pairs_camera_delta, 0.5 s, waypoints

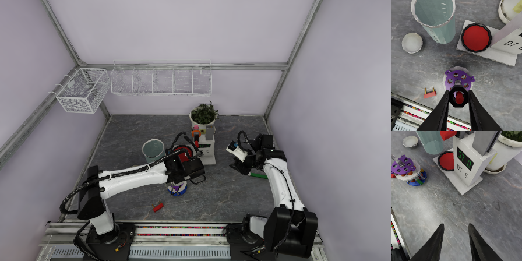R 181 153 806, -53 19 83, 58 -63 52, 44. L -95 203 776, -16 21 97, 94 -26 21, 31. Camera 886, 0 -64 -77

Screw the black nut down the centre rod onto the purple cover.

R: position x=+0 y=+0 z=+0 grip=-1 | L: position x=+0 y=+13 z=+19 rotation rx=-0.3 ry=-1.1 rz=-0.3 grip=-31
